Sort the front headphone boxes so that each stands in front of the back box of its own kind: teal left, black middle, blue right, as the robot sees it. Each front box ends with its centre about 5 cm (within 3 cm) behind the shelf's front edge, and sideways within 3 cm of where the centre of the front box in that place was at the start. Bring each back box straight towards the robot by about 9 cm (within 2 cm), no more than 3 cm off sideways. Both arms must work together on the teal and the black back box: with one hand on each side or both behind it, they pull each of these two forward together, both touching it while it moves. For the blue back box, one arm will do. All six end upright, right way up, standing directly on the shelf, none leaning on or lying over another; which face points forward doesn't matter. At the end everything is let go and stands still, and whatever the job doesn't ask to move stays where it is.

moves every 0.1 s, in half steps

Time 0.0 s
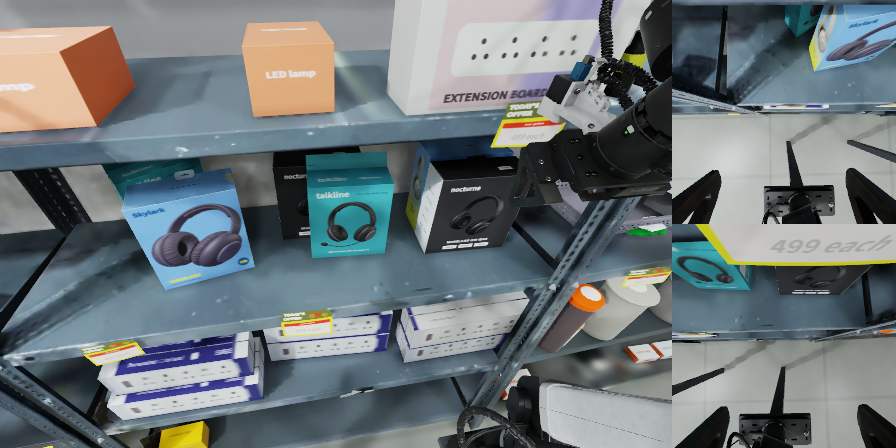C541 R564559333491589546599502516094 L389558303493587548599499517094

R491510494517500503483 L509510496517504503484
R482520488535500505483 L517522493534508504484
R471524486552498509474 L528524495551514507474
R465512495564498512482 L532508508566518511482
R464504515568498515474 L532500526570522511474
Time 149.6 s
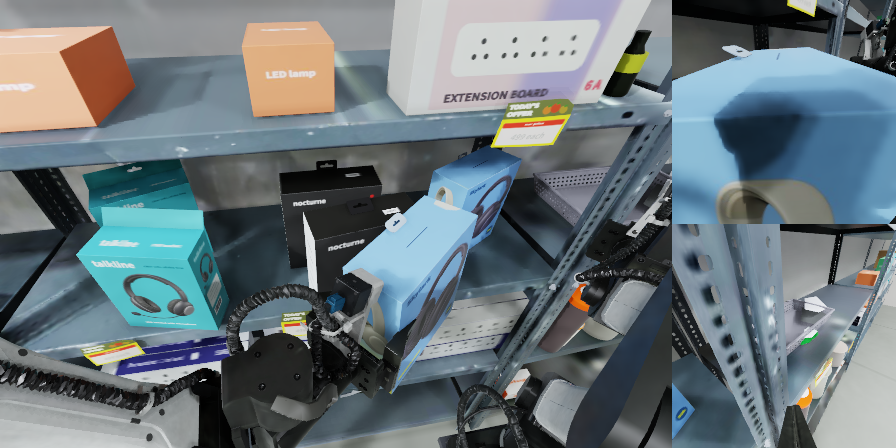C541 R620587349563519575577500436000 L517587315567504574574498433076

L620522564501526509490
L622528570501522512490
L621532573499522513490
L622534577499520513490
L621536580497520514490
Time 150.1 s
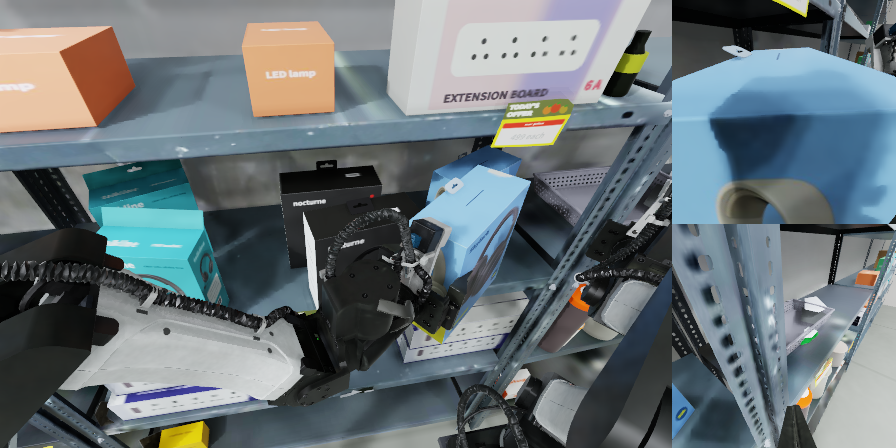C541 R620587349563519575577500436000 L540584333571502570570498429076

L616540579497518514490
L612542577497516514490
L601546572497514514490
L593548567496512515490
L580552562496510515490
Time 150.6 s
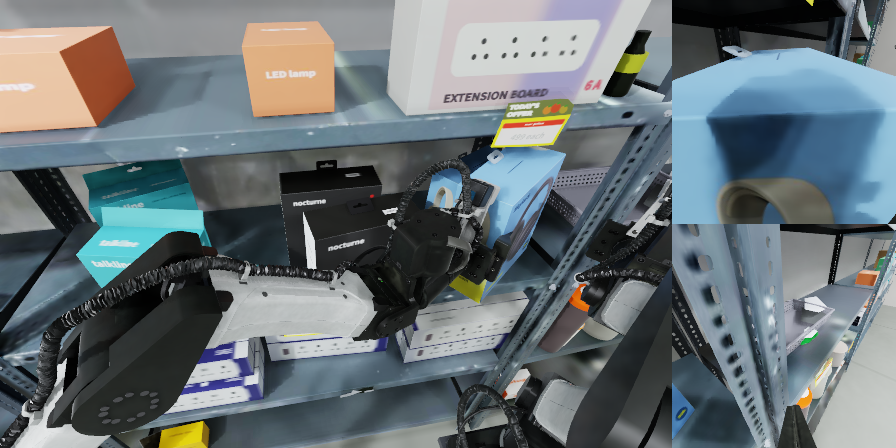C541 R620587349563519575577500436000 L560582351573502568568498427076

L572552557496508515490
L558558547496508515490
L548564540496506515490
L533566524496508515490
L521564513495508513490
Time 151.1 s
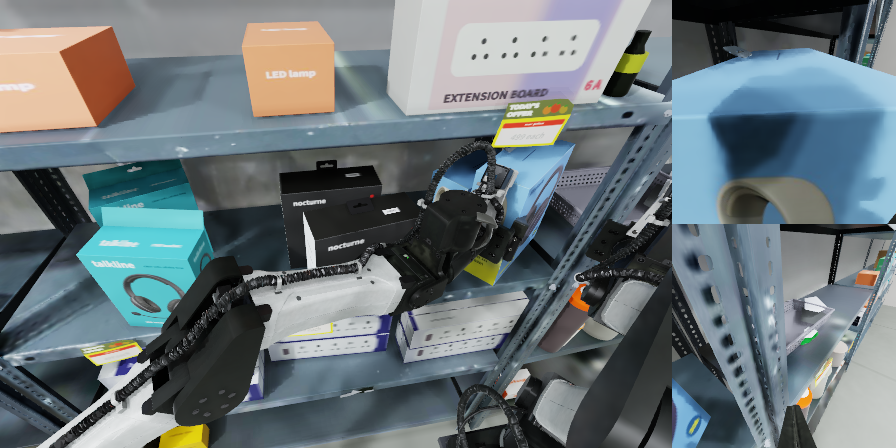C541 R620587349563519575577500436000 L568583360572503569569498428076

L513558501496508512490
L512546499498508508490
L512536499501508504490
L512532499501508504490
L511530498501508504490
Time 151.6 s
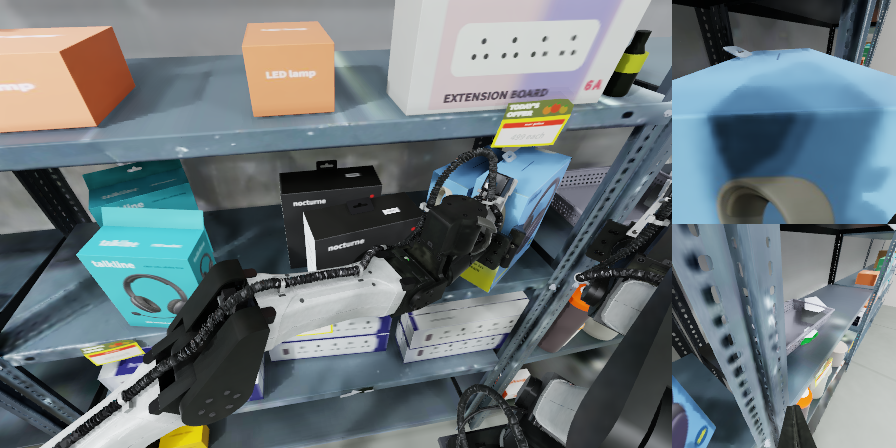C541 R620587349563519575577500436000 L569588360573508568568500426076

L506520498
L503506501
L500494500
L498490501
L498494501
